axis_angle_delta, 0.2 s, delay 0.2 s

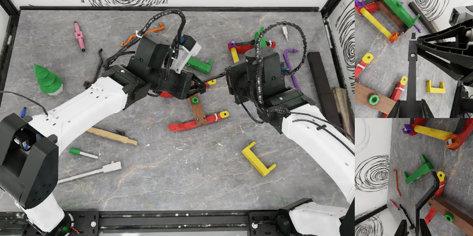R 384 -151 174, 69 27 -67, -62 -25 -75, 15. L 347 -68 175, 16 -82 -55, -63 -51 59, 23. Camera -7 5 853, 36 -2 -93, -1 -100 2

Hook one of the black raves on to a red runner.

right position: -2.7 -1.3 8.8; rotation: -0.98 0.19 0.06 5.0; gripper: 1.5
left position: 3.8 7.1 -3.0; rotation: 0.68 -0.55 -0.48 36.0; gripper: 1.2
